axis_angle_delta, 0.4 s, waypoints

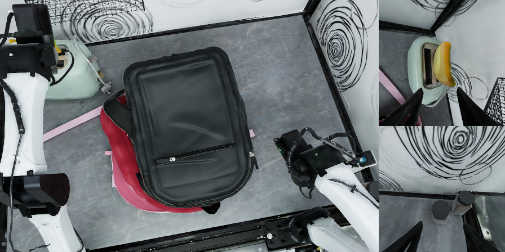R 138 -420 153, 4 -83 -55, -100 -5 1, 79. L 563 317 265, 61 39 -69, 78 -16 60, 57. Camera 76 8 894, 32 -6 -95, -18 -98 0

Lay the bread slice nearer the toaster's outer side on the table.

right position: 0.1 0.0 0.0; rotation: 0.17 -0.98 -0.01 0.5; gripper: 7.8
left position: 3.1 3.7 -3.6; rotation: 0.41 0.91 -0.09 2.1; gripper: 5.7
